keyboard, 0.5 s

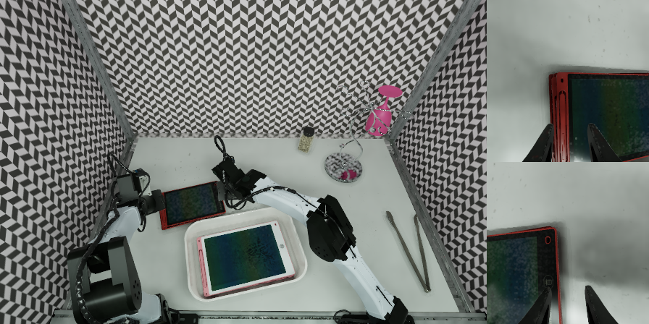R -61 828 542, -28 82 49, 96 20 21, 33. L -294 802 486, 5 79 62, 94 -24 23, 31. Camera 882, 0 77 63, 100 0 0

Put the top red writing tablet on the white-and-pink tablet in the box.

R> a1 f14 l2 x1 L> a1 f12 w1 k1 j2 x1
